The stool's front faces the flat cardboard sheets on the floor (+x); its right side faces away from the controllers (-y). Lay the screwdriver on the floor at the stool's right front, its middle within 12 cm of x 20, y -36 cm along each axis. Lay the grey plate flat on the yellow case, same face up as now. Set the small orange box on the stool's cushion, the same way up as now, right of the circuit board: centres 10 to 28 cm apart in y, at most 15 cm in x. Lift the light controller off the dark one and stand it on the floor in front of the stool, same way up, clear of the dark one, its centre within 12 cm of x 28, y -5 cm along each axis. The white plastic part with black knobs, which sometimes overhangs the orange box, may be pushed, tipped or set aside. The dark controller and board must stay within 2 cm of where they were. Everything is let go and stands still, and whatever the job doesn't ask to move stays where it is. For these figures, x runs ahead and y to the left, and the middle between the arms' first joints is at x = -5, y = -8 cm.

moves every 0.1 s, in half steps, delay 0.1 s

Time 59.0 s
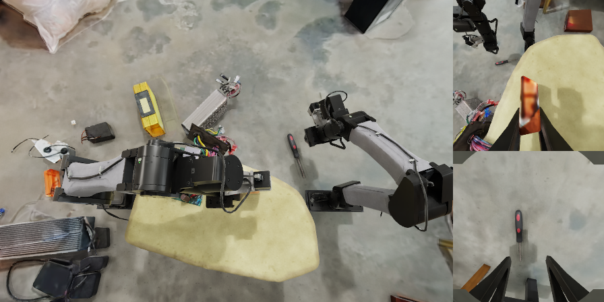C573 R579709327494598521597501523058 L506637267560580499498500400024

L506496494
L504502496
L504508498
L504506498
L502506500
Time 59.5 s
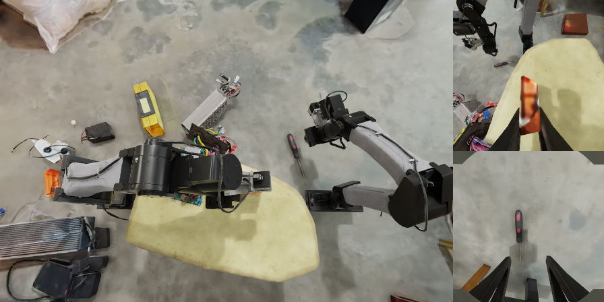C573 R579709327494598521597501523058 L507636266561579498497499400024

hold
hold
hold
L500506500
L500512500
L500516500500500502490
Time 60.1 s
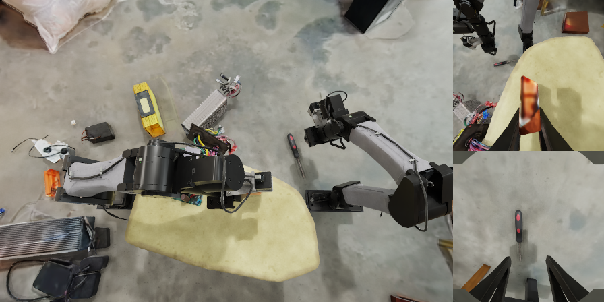C573 R579709327494598521597501523058 L507639266558581498497499400024

L500504500
L500492500501500492490
L498498500500500494490
L498502500
L498506500
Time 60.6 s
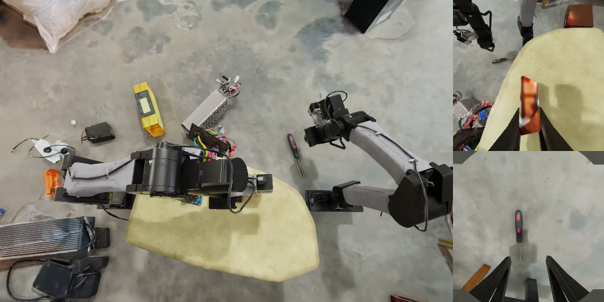C573 R579709327494598521597501523058 L507642266558582498498499400024

L498506500
L498504500
L498504500
L498504500
L498504500500500502538
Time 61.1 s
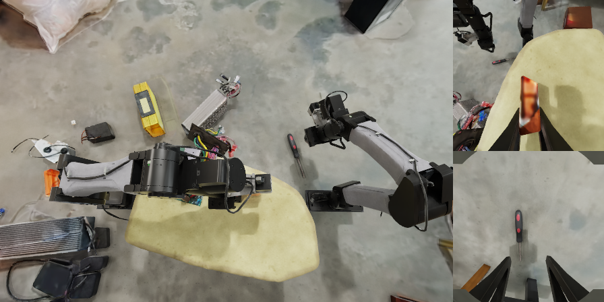C573 R579709327494598521597501523058 L507642266559581498497499400024

L498504500500500502538
L498504500500500502530
L498504500
hold
hold
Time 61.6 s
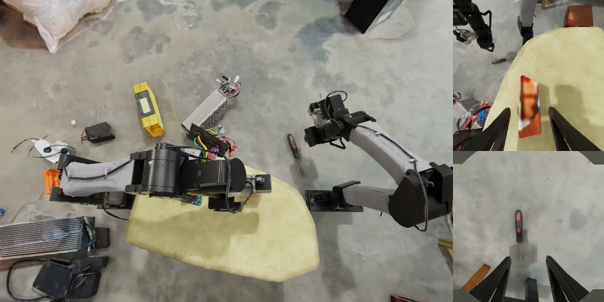C573 R579709327494598521597501523058 L507643266558581498497499400061

hold
L488480499500500496500
L476462500501500492500
L462442501501500488500
L450422502499500484500
L440408501499500482500
L438402501500500480500
L438406501499500482500
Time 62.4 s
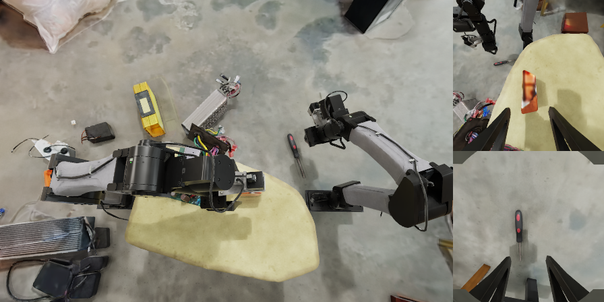C573 R579709327494598521597501523058 L502633267564577498497499400061

L436416503499500484500
L442430501501500488500
L446442502501500490500
L458458503500500494500
L468474501
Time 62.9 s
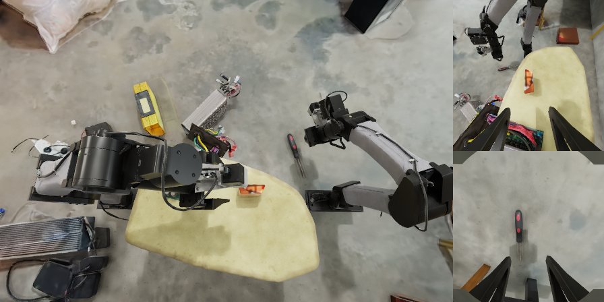C573 R579709327494598521597501523058 L496622267570571497497499400061

L474482502
L478486502
L480484502
L482482503
L484482501
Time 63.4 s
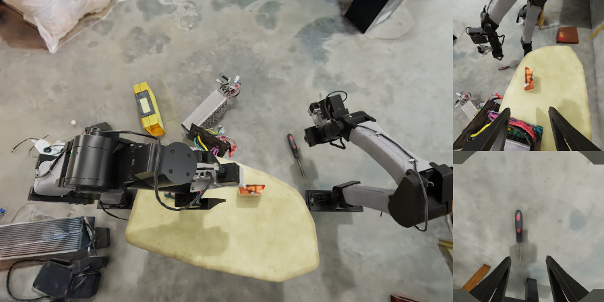C573 R579709327494598521597501523058 L494622267569572497497499400061

L486484501
L492492501
hold
hold
L504504500
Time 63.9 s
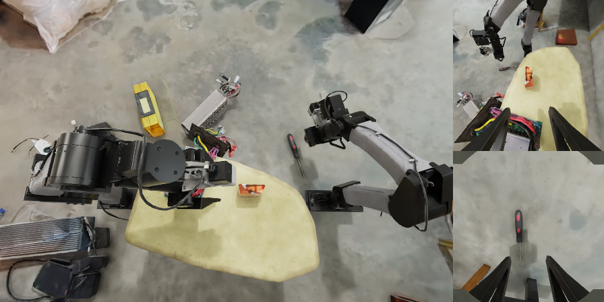C573 R579709327494598521597501523058 L492619267571570497497499400061

L504502500
L504502500
L504502500
L504504500
L504506500
L504506500
L504506500
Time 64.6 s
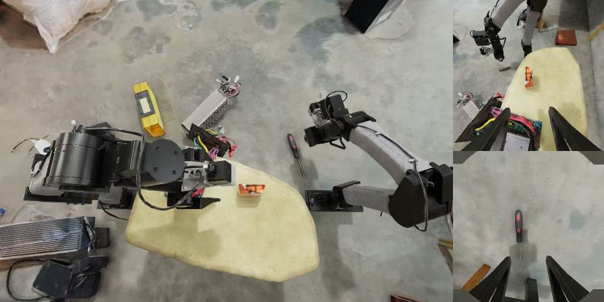C573 R579709327494598521597501523058 L492619267571570497497499400061

L504504500
L504506500
L504504500
L504504500
L504504500
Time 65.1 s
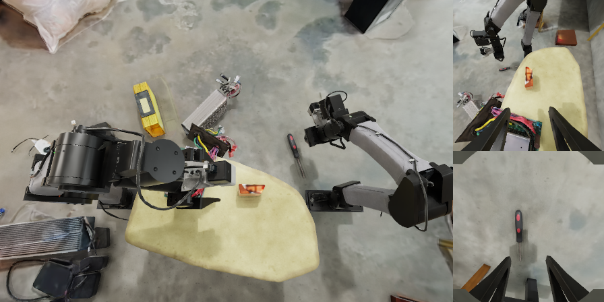C573 R579709327494598521597501523058 L492619267571570497497499400061

L504504500
L504504500
L504504500
L504504500
L504504500
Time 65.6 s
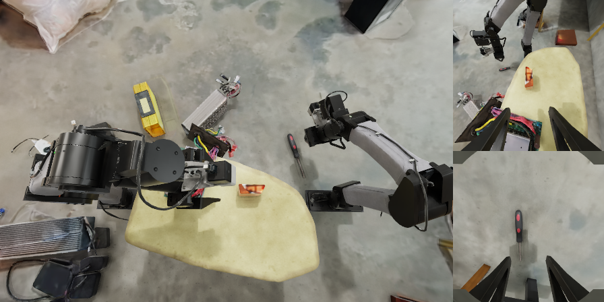C573 R579709327494598521597501523058 L492619267571570497497499400061

done
